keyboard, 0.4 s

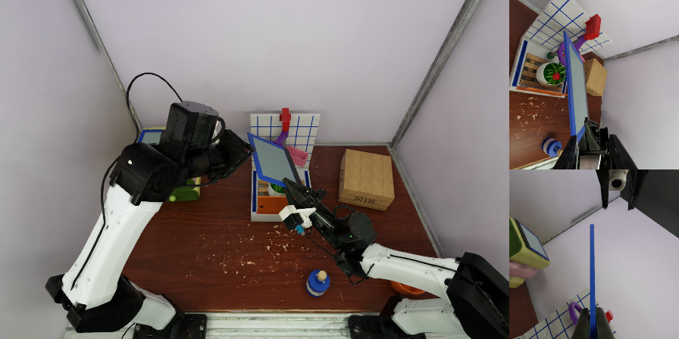R 73 540 393, -69 -32 64, 55 -82 18, 4. L -26 429 395, 56 56 62, 65 -75 9, 28. Camera 883, -1 78 63, 100 1 0

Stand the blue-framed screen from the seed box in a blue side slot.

R> a10 r1 s4 q1 j1 x4 L> d5 r1 w1 x1
